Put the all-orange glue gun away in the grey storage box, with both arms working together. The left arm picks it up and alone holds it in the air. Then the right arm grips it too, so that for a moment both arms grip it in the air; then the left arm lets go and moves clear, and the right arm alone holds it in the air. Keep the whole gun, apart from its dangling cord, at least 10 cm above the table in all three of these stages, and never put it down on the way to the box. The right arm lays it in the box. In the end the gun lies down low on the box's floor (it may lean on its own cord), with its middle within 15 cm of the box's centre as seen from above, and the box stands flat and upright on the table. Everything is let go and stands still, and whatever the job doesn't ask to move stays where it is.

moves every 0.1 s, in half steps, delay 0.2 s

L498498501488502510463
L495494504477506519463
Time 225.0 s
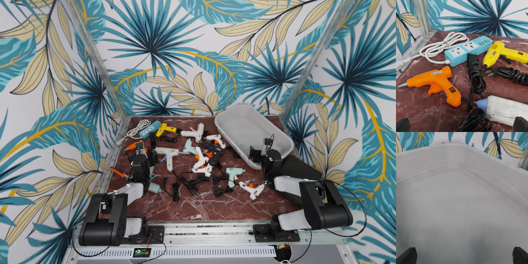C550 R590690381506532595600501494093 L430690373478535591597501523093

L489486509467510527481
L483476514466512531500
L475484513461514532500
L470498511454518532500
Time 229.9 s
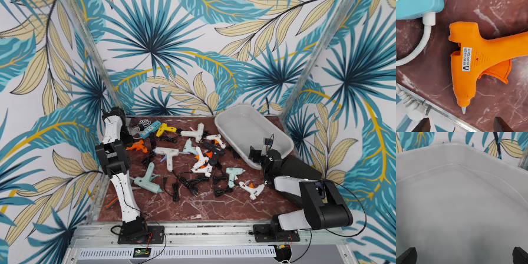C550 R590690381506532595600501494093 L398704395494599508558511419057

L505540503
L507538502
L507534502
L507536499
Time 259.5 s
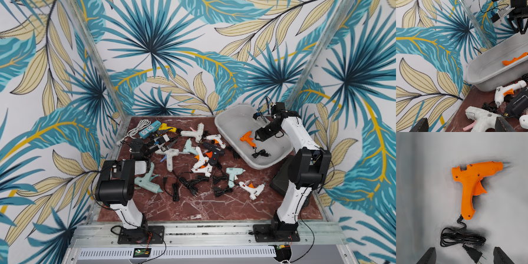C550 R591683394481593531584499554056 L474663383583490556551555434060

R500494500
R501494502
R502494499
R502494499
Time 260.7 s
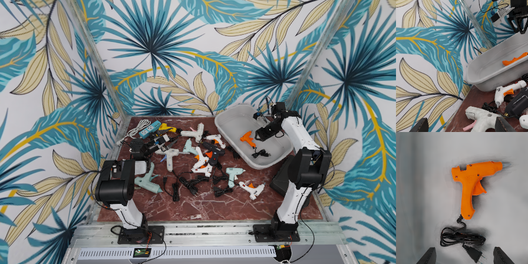C550 R591683394481593531584499554056 L474663383583490556551555434060

R500494500
R500496500
R500496500
R500496500
R500494500
R500496500
done
